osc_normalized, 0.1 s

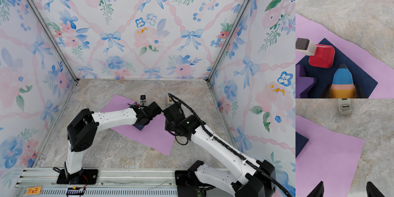R 240 -202 166, 56 -6 -82, -9 -100 1, 58. L 348 -27 103, 69 7 -72, 9 -100 -1, 33. Camera -115 -58 822, 62 0 -78, 1 -100 1

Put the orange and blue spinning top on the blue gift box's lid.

[0.000, 0.000, 0.000, 0.000, 0.000, 0.000, -0.29, 0.001, -0.006, -0.001, 0.000, 0.000, 0.000, 0.39]
